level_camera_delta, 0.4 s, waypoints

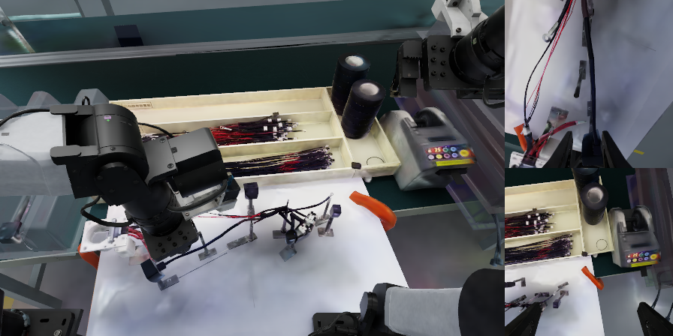R 255 278 343, 2 87 49, 100 0 -3, 95. L -119 461 192, 6 100 4, 48 0 -88, 29. Camera 596, 0 81 59, 100 0 0

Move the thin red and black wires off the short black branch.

L501532492499499502499
